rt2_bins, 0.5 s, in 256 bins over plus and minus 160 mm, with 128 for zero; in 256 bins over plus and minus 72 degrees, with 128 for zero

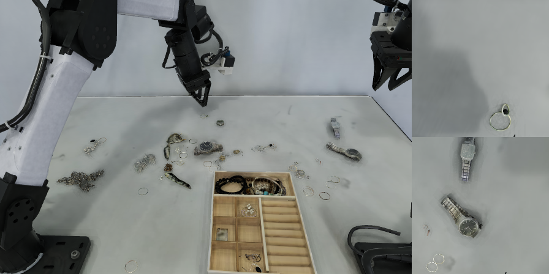R 269 -310 178, 25 0 -97, 1 -100 0, 24. L 445 52 48, 10 -23 -97, -92 -39 0, 35. Camera -245 -1 426, 81 5 -59, 4 -100 -2

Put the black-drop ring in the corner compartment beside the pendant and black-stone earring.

0 128 128 128 128 128 128 186 119 130 130 132 130 129 159
